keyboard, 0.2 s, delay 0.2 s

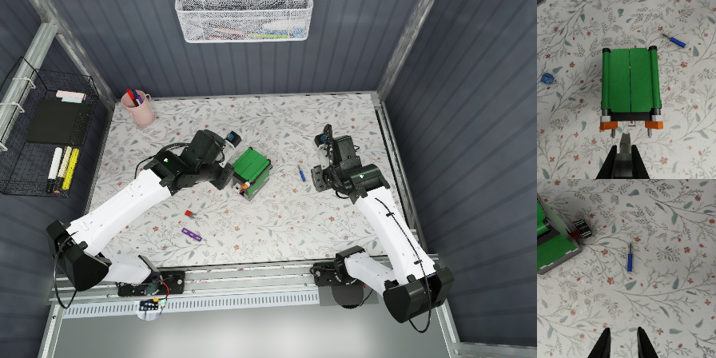R 157 759 411, -19 83 52, 94 0 34, 23. L -115 739 415, 34 80 49, 77 5 -63, 12. Camera 965, 0 89 46, 100 0 0

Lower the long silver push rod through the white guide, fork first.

L> f1 x12
